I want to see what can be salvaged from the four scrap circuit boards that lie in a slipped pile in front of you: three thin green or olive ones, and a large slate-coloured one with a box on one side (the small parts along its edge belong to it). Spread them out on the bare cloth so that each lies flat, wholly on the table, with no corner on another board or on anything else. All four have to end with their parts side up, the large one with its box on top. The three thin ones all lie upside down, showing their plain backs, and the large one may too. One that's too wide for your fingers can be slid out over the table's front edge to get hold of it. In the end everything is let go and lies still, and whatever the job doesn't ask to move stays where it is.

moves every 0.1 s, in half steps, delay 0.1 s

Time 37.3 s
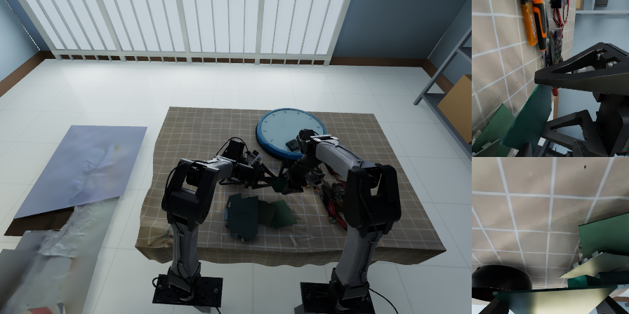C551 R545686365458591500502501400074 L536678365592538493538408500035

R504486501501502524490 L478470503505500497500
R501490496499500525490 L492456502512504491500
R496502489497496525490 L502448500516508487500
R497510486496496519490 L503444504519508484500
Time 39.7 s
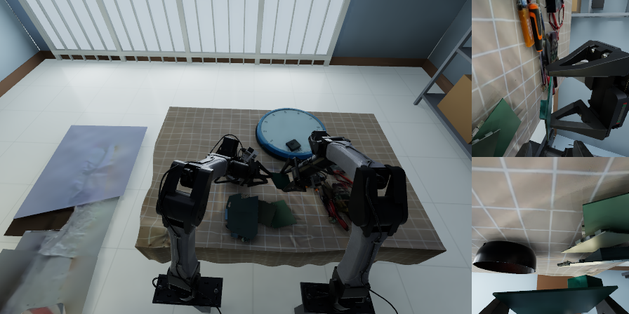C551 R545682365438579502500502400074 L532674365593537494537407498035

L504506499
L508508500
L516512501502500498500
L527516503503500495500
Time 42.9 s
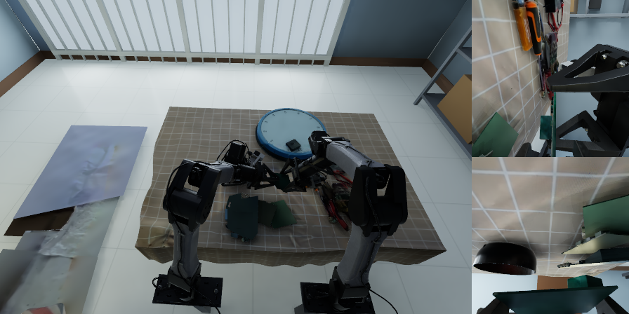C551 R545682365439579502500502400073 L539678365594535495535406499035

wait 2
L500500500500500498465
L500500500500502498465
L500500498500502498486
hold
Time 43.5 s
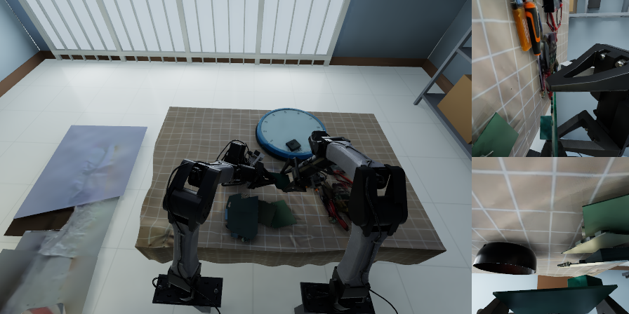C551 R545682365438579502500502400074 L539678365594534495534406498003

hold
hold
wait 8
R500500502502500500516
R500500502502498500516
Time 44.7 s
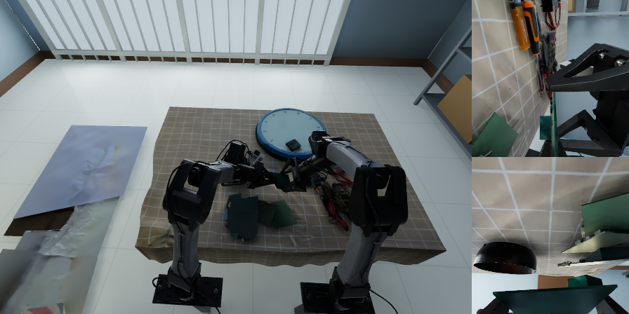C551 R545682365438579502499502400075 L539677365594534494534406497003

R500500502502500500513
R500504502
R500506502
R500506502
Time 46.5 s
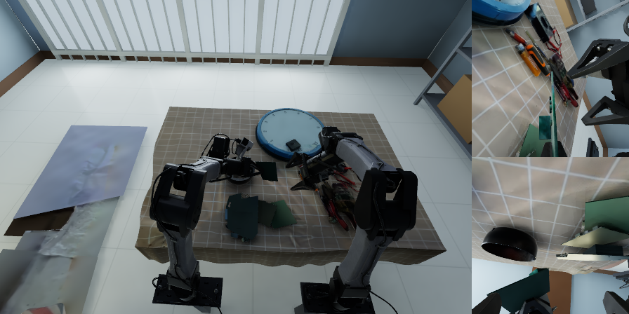C551 R550675364436577506510517402088 L524671374592537514539423449003

R419502464623410540500 L368468564656506563498
R411498465633408540500 L367482569654506574498
R411496463635412541500 L365498575655506586498
R413494463637416541500 L364498582657504596498
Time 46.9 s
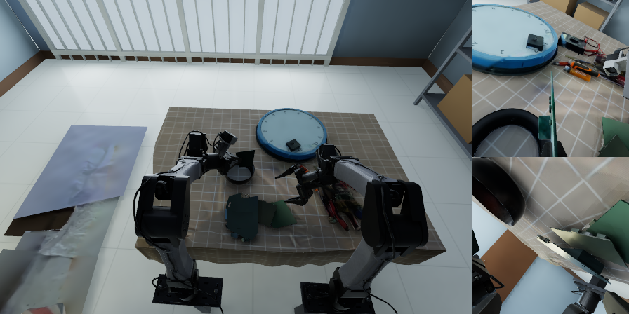C551 R540680355421560511538562432088 L503668383582541540550483415003

R424500461616430539500 L361510586653502607498
R433506455598442537500 L360520591648500614498
R453502469570460530500 L359548589631498620498
R470504482548472523500 L360574584613492621498
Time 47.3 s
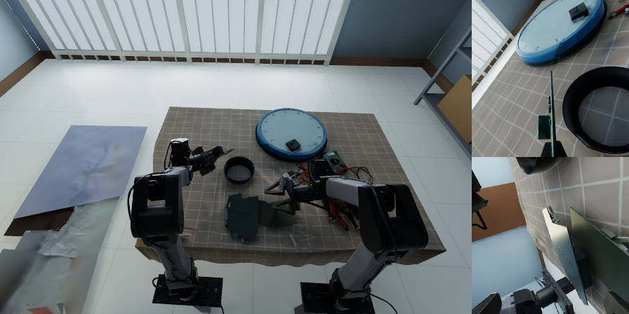C551 R531683348411544508542588478088 L484672392566539563542551425003

R483502495530482518500 L377582568588490608498
R487508495519488512500 L393572557571488594498
R490512490508490511500 L420546545554490573498
R491512488502492510500 L438530535542492555498
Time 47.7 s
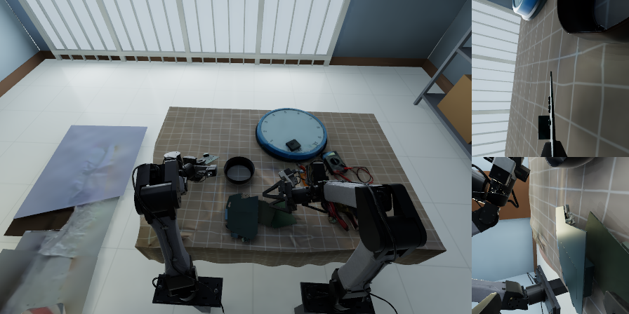C551 R528683347407537508537593501088 L465693402545540580505588453003

R491512488500492508500 L459510527532494538498
R491512488498494509500 L472500520526494525498
R491512488497494507500 L479494517520494518498
R491510488497496507500 L481494514517492513498
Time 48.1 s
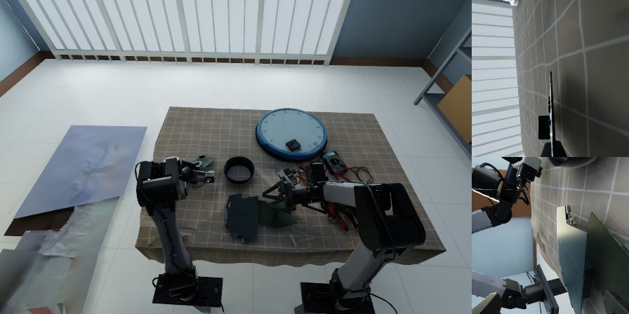C551 R528684347407535507536593502088 L461699404539538584492592462003

R494506491 L482492512513492512498
R497502495 L482492510512492510498
L484492510510494508498
L484490510510494508498
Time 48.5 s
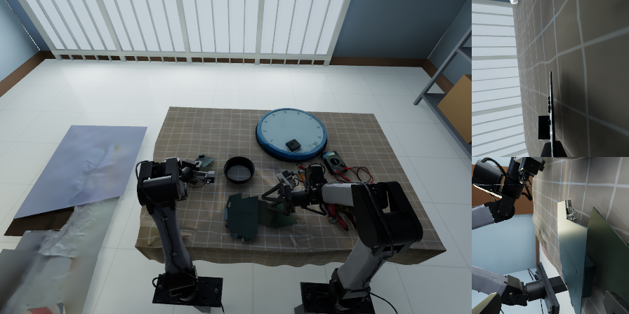C551 R527685346406533505533594502088 L460699404539536585491593464003

L484490510510494508498
L486490509510494508498
L485492507509494506498
L489494504507496505498
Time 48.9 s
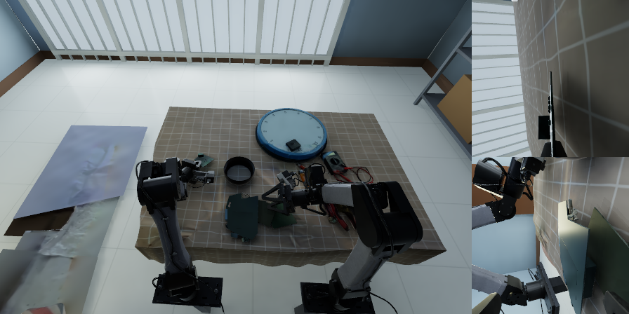C551 R527685346406533505533594503088 L460699405537535586489594466003

L492496502
hold
hold
L504504497
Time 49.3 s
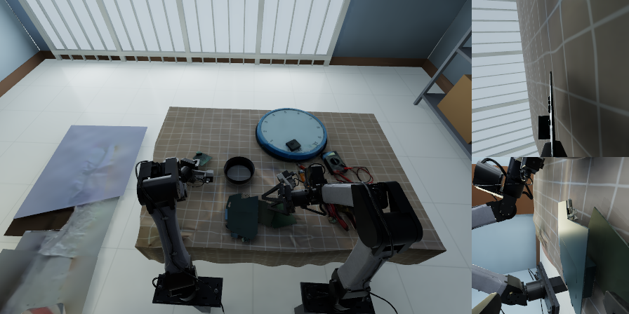C551 R527685346406533505533594503088 L458697406535533588488594469003

L504504497
L504504497
L504502497
hold
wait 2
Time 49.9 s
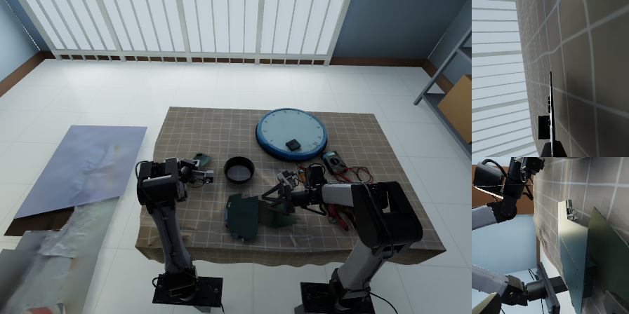C551 R527685346406533505533594502088 L458698405535534587488594469003

hold
R496506501500500498470 L502508500492500502535
R492510502500500498470 L504516497484500503535
R484522501502500500483 L503524495475500505523
R477532505 L502524498467500507500
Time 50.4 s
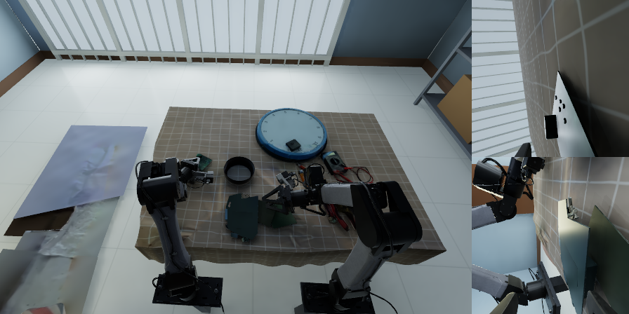C551 R526685345406533505533594502060 L458699405535535587488594467036

R473536508 L500508498465500509500
R471530516506502499500 L498506490462500512500
R472518520510504498500 L494498479466498513500
R472508522510504498500 L490492473472498512500
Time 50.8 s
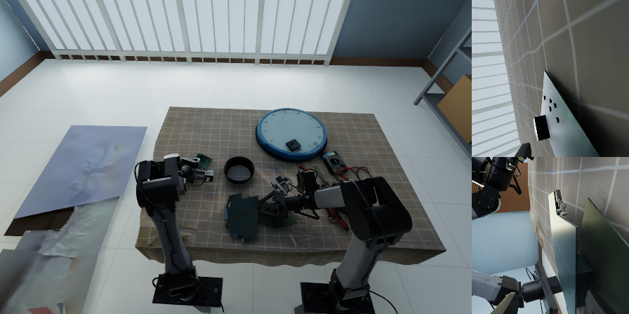C551 R521691343405532502532595500059 L457701405533548582483588455036

R472504520509504496500 L490484471479500508500
R472504520507506496500 L490476473487500505500
R478506521505506497500 L493460467488498500500
R484506520505506497500 L495446458487496499500
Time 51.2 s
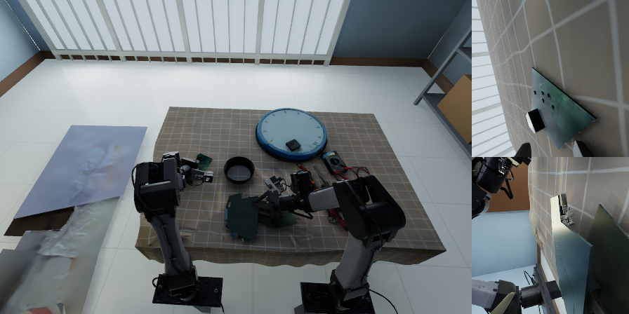C551 R516692344405532501532595501059 L457700402531556577480583448036

R492504520505506497500 L499416429480480492500
R498502519507506496500 L503394405470466484500
R499500516508506498500 L507378398471456479500
R501502514508504498500 L512376401475454479500
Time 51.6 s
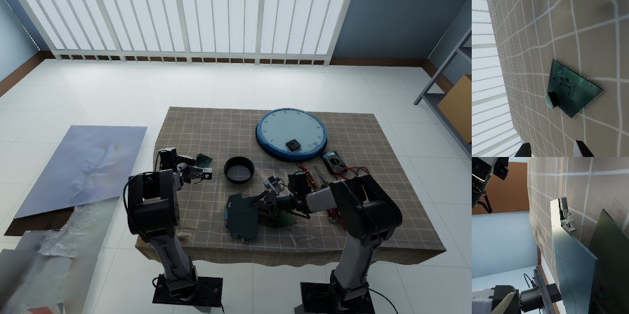C551 R515692344405532502532595501059 L456684394525557578486582444036

R501502514505504497500 L516416411477460480500
R500502512505504497500 L512452420476466483500
R500502512505504497500 L504494440477474486500
R500500510 L499514457478482490500
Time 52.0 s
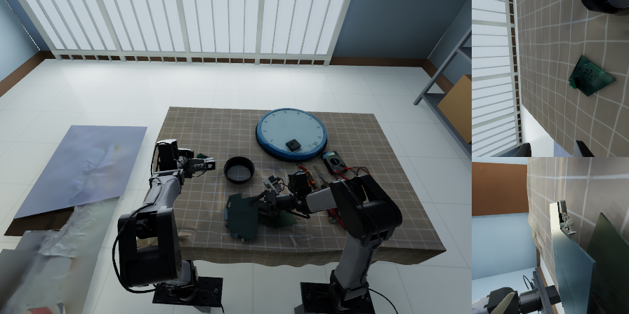C551 R515692345406533504533594501059 L458665385516557581500582443036

R499500506 L500518469482488492500
L501512477487492495500
L504506481491494494500
L505502483493496495500
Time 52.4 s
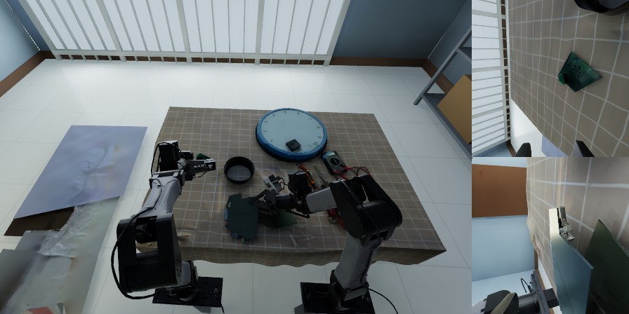C551 R515692346406534505534594503059 L457667383513561578504579438036

L505498485495498497500
L504496489
L503496495
hold
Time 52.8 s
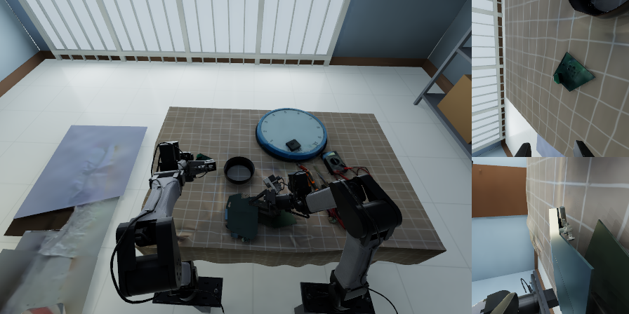C551 R515692346406534505534594503059 L458667381512563577507577436036

hold
hold
hold
R500498500500500500460
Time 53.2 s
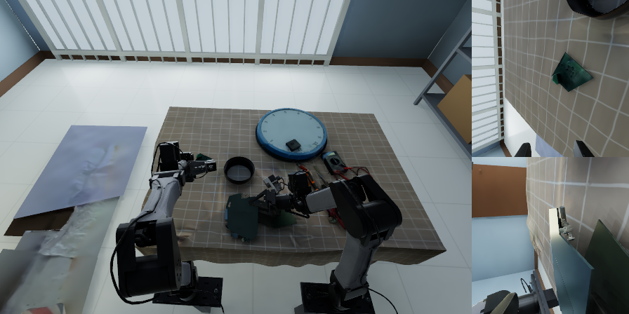C551 R515692346406534505534594503059 L458667380512563576507576436036

R500498500500500500460
R500498500500500500460
R500498500500500500481
R500498500500500500494
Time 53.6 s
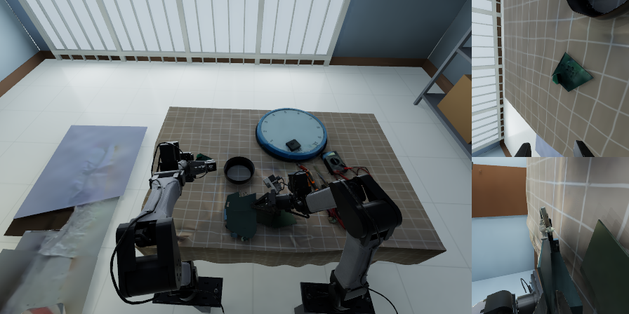C551 R515693346406534505534594503005 L458667380512563576507576436036

hold
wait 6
R500490500 L470500494502492500500
R500484500 L442500486502484500500
R500468500 L392500471502468500500
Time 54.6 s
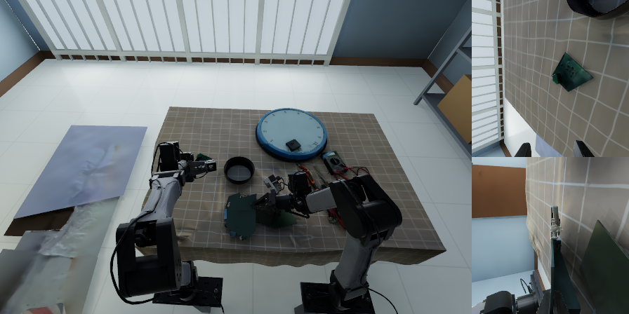C551 R515693346406534505534594502003 L457668380512564576508576436036

R498450500502498502498 L351494462502456500500
R488432502523492501498 L331488455504450501500
R479422508543484501498 L329492454502450502500
R465416507575472499498 L361496460502460500500
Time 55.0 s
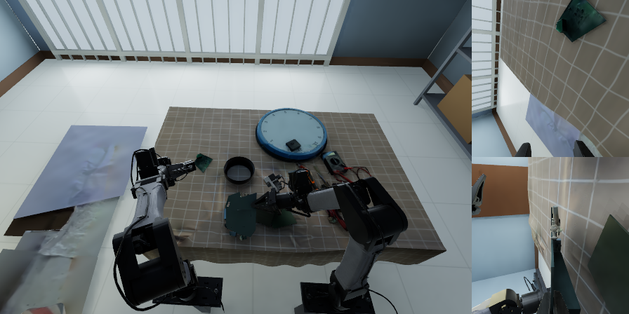C551 R514688346406534504534594504003 L434668374493563577523576440036

R455416507601464495498 L390496470502468500500
R440410506629454493498 L436496487502484500500
R433406510648450494498 L467496501502492500500
R427414513658448496498 L483492508
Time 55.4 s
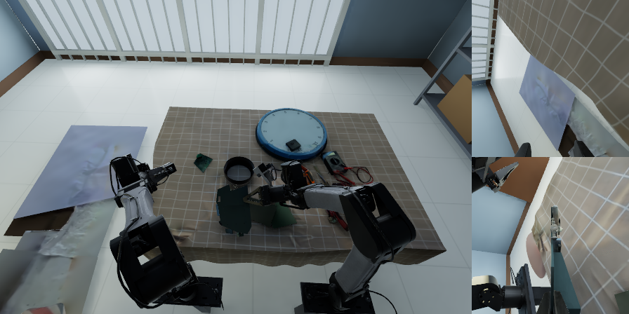C551 R506677346406534501529581551003 L418668368480564575533576444036

R428424515661448497498 L488490511
R428446515663448499498 L488490511
R426462519666448502498 L488490511
R425490522668450504498 L488488511
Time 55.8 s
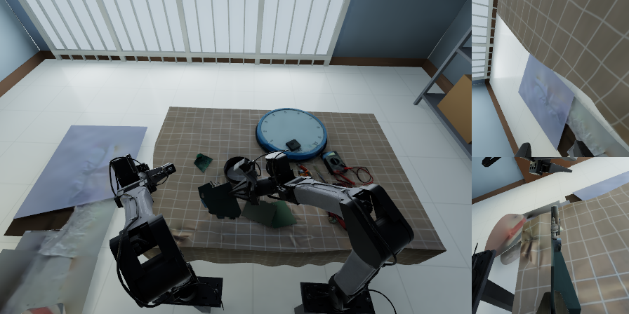C551 R493667346406533498506523597003 L418669368480564574534575444036

R420512529671452507498 L489486508
R419536531672454511498 L493488506
R415542534675454515498 L496494503
R416554536667458518498
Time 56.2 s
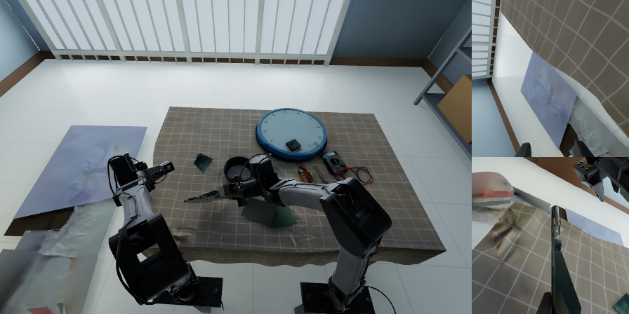C551 R481673345406534495479453586003 L416667369479563575533577445036

R417560534659460520498
R429562531635468519498
R439560529612474518498
R455540528587484515498
